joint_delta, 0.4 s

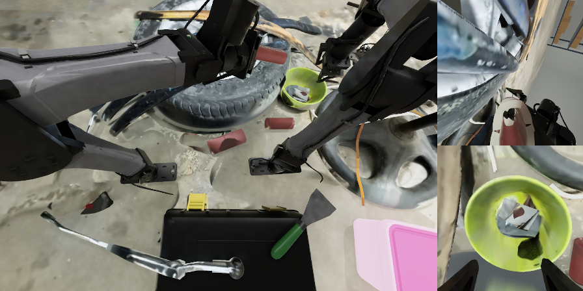R joints -29 102 92 -70 1 69, 322 -418 160, 14 -8 -99, -98 14 -15, 72. L joints -55 86 69 -9 -8 -107, 290 -131 268, 62 -65 -44, 45 -17 88, 36. Camera -77 6 568, 30 -6 -95, -7 -100 4

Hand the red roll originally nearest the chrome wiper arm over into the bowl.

R530405502425440530520 L499503502505494503499
